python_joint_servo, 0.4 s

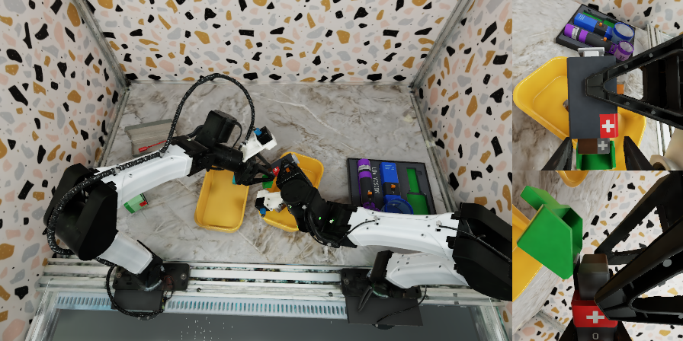R joints 64 73 31 16 48 -98, 259 -57 182, 93 21 -28, 14 51 85, 27. L joints -35 88 56 -17 44 18, 249 -6 168, 1 -84 -54, -94 -19 28, 45. Camera -136 0 842, 50 3 -87, 3 -100 -2
right.servo_j([1.122, 1.279, 0.549, 0.287, 0.844, -1.716])
right.gripper.move(0.027)
left.servo_j([-0.606, 1.542, 0.983, -0.293, 0.761, 0.321])
left.gripper.move(0.045)

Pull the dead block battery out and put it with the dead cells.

right.gripper.move(0.013)
left.servo_j([-0.612, 1.554, 0.965, -0.266, 0.737, 0.304])
left.gripper.move(0.046)
